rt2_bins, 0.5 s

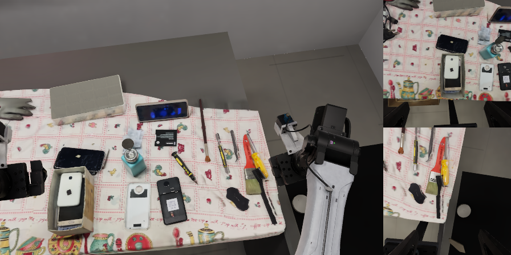R 241 -332 215, 28 0 -96, 15 -99 4, 75. L 279 267 304, 45 -3 -89, -4 -100 1, 95. Camera -9 -51 958, 47 -8 -88, -16 -99 0

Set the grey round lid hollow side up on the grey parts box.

0 113 102 81 124 152 153 54 128 128 128 128 128 128 0
